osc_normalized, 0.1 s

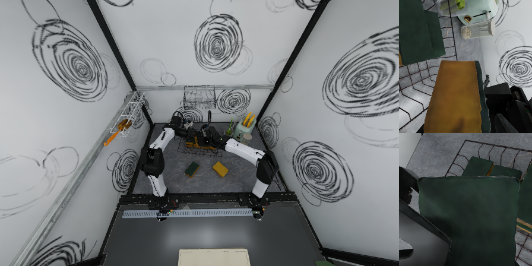R 364 51 205, 53 52 -67, 36 -85 -37, 52. L 387 77 228, 8 -88 -47, -22 -47 85, 57. Camera -129 65 889, 64 -1 -77, -2 -100 0

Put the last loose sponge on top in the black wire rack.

[0.051, -0.028, 0.025, -0.039, 0.041, -0.046, 0.61, -0.079, -0.008, 0.001, 0.050, -0.012, -0.031, -0.72]
